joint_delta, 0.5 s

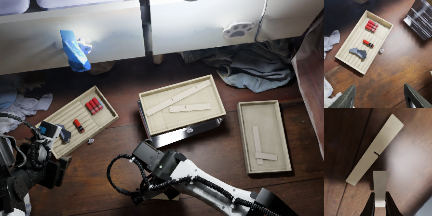R joints 46 109 72 -54 0 -69, 232 -8 37, -1 -1 -100, 90 43 -1, 16. L joints 16 78 67 -54 23 40, 321 272 190, 48 -28 -83, -50 -87 0, 70. Camera 143 26 967, 32 -5 -95, -14 -99 0

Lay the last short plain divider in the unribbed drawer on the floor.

R499479514470496499494 L500500500500500500501
